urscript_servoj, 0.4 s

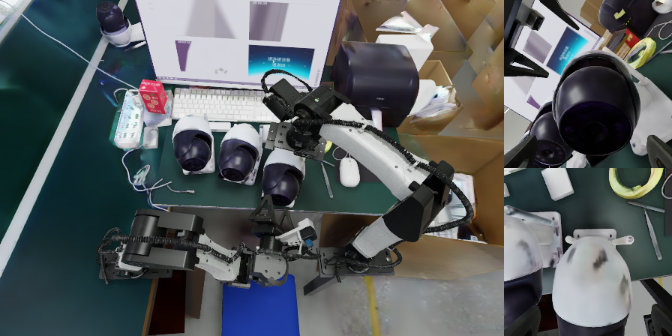R joints 42 89 91 -80 10 56, 248 -124 219, 26 1 -97, -25 -97 -7, 94. L joints -98 116 49 62 -85 51, 117 -83 142, 98 -21 -1, -12 -54 -83, 94. Camera -163 -4 887, 47 -2 -88, -2 -100 1
servoj([0.7349, 1.5583, 1.5835, -1.3934, 0.1748, 0.9805]) # right
rq_move(0) # right
servoj([-1.7017, 2.0226, 0.8494, 1.0744, -1.4864, 0.8913]) # left
rq_move(0) # left

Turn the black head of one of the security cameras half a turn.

servoj([0.7650, 1.5357, 1.4757, -1.3268, 0.1778, 1.0095]) # right
servoj([-1.6687, 2.0356, 0.8446, 1.1238, -1.4495, 0.9190]) # left
